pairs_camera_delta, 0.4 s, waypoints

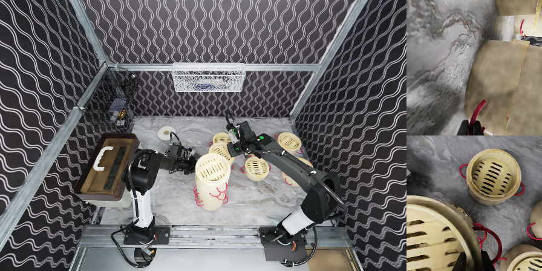R 143 63 850, -25 13 96, 90 -33 28, 15. L -9 184 958, 88 23 42, 47 -60 -65, 6. Camera 895, 0 -62 -79

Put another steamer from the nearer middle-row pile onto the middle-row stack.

R: position x=-4 y=+2 z=+11 rotation rx=+1.0 ry=+1.1 rz=+1.1 grip=-15 | L: position x=+0 y=+0 z=+0 grip=-2
